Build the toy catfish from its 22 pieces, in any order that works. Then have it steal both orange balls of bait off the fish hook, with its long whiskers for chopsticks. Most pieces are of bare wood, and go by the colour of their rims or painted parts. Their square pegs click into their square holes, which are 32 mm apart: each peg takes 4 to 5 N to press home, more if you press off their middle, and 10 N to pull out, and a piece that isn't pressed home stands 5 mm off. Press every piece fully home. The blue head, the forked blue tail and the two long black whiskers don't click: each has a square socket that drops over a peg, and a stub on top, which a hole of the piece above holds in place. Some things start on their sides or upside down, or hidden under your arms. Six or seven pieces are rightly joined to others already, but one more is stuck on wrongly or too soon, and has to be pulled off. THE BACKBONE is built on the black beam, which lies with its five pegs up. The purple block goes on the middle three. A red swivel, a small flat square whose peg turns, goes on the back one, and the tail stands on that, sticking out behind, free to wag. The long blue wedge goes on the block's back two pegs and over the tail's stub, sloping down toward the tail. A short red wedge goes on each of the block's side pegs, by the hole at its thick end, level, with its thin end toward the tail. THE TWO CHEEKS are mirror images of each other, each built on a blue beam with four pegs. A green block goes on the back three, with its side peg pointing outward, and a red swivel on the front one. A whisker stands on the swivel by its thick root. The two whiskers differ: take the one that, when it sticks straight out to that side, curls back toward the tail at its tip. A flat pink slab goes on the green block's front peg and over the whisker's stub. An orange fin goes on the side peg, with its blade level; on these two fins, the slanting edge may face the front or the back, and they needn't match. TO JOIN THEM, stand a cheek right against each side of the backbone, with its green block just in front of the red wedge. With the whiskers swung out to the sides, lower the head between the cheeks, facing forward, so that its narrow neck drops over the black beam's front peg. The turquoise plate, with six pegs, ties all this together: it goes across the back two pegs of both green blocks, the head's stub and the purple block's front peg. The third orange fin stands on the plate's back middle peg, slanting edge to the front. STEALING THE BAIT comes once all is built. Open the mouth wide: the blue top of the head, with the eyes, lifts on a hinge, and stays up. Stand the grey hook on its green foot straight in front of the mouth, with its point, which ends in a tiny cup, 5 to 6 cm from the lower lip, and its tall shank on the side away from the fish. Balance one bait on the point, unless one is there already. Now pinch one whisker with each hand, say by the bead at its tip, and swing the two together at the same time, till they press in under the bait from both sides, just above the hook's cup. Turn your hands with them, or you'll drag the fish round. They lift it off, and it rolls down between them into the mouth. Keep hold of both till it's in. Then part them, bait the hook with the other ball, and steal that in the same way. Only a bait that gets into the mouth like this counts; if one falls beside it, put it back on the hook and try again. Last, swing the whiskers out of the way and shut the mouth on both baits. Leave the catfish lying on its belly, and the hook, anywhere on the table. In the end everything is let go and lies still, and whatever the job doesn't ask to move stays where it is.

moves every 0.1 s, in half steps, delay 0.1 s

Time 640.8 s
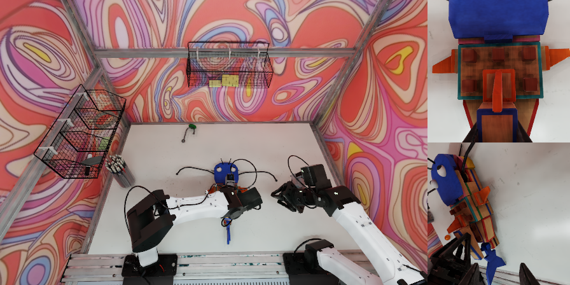C551 R558686333447579531568561460040 L513704335497586551600504499031

L502504502
L502504502
L502504502
L502504502
L502504502
hold
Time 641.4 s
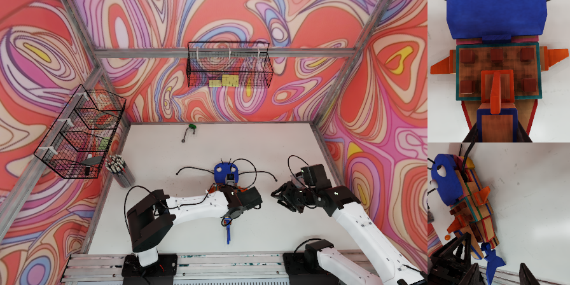C551 R558686333447579531568561460040 L514704335498586551600503499031

hold
hold
L502496500
L500494500
